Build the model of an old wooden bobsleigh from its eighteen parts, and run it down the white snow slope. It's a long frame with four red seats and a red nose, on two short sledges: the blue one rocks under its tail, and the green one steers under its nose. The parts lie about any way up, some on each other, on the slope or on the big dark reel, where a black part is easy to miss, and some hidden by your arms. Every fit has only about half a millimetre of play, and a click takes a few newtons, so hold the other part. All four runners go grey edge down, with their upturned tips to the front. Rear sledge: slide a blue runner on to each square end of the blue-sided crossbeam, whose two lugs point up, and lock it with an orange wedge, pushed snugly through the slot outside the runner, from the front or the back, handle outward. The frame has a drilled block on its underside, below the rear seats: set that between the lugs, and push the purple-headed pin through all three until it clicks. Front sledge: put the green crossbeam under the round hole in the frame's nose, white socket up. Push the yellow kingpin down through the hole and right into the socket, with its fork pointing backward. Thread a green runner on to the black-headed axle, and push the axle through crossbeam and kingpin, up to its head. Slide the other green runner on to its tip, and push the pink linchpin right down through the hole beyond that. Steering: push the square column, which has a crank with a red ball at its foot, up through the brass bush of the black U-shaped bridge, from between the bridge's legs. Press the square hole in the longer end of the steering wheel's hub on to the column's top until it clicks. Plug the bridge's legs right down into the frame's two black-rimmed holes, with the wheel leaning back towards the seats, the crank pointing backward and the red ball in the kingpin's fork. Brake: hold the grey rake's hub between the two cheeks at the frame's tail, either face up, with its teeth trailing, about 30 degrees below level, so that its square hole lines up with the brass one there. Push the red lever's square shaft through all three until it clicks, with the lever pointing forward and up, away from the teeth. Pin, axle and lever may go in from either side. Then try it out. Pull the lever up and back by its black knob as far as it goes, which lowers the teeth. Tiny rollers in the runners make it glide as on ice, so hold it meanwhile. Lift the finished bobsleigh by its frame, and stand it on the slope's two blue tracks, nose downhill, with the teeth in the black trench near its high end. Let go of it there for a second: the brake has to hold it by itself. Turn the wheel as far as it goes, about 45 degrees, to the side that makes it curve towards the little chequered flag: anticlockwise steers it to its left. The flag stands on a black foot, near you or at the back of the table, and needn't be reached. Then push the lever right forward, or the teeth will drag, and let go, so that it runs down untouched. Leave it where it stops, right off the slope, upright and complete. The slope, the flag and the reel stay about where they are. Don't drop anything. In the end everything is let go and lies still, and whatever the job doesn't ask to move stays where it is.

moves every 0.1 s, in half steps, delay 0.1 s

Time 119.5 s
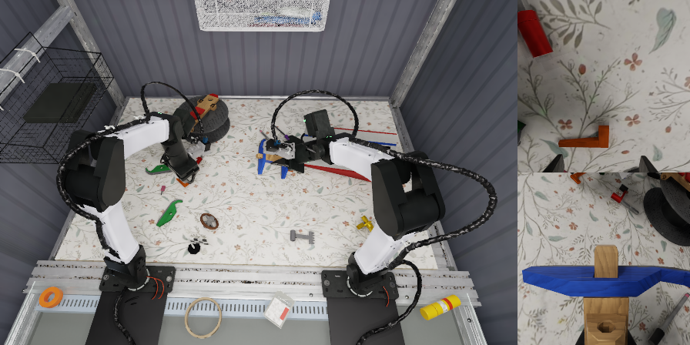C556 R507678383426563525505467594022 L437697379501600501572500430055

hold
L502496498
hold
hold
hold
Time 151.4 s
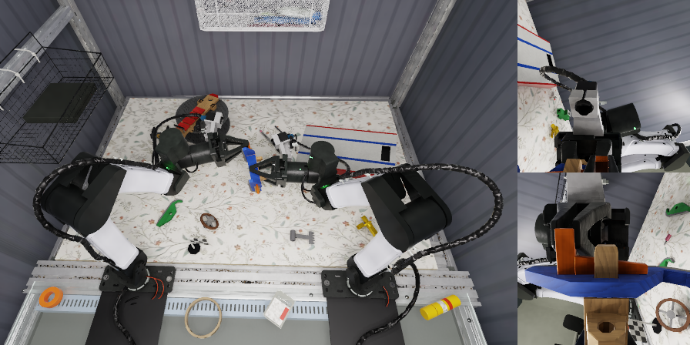C556 R491657359400501507503596528022 L491647374598491520497404471009

R500496498 L500504502
R500494498 L500504502
R500494498
R500494498
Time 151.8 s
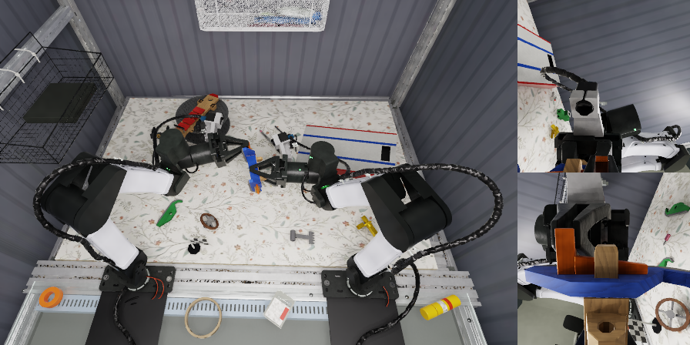C556 R491658359400501508503596528022 L491648374597491521497404472009

R500494498
R500494498
R500494498
R500494498
R500494498
R500494498
R500494498
R500494498 L500498500500500500514
R500494498 L498492498500500500509
R500494498 L498490498500500500506
R500496498 L498486496
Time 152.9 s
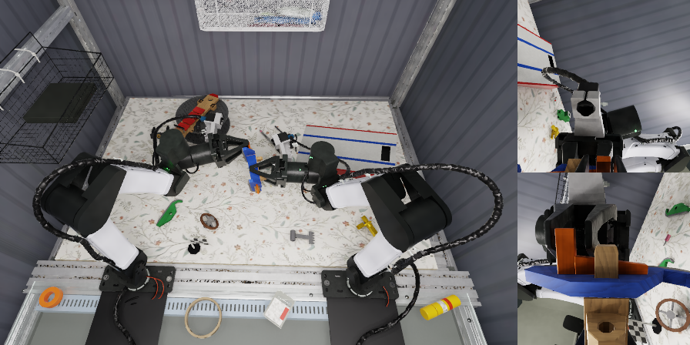C556 R491657359400501508503596528022 L491648374597491522497404473018

L500486496
L498486496
L498488496
L498488496
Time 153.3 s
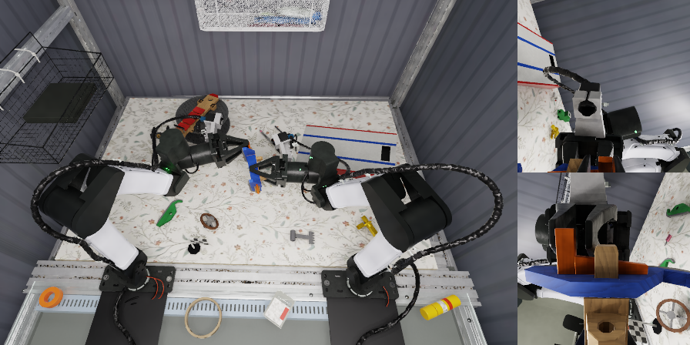C556 R491657359400501507503596529022 L491648374597492522498404474017

L500488496
L500488496
L500488496
L500488496
L500490496
L500492496
